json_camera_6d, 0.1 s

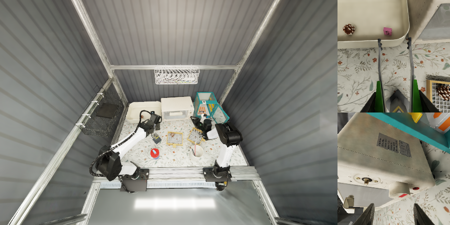R 232 60 963, -48 -52 70, 44 55 71, 53. L -120 104 837, -1 -1 100, 100 -5 1, 48. Camera 882, -1 -63 -77
{"right": {"position": [0.232, 0.060, 0.963], "rotation": [0.755, -0.655, 0.032, 0.445, 0.548, 0.709], "gripper": 0.053}, "left": {"position": [-0.120, 0.104, 0.837], "rotation": [-0.048, -0.999, -0.015, 0.999, -0.048, 0.013], "gripper": 0.048}}

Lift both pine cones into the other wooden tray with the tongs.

{"right": {"position": [0.232, 0.060, 0.963], "rotation": [0.754, -0.656, 0.032, 0.446, 0.548, 0.708], "gripper": 0.054}, "left": {"position": [-0.138, 0.091, 0.844], "rotation": [-0.007, -0.999, 0.038, 1.000, -0.007, -0.019], "gripper": 0.046}}
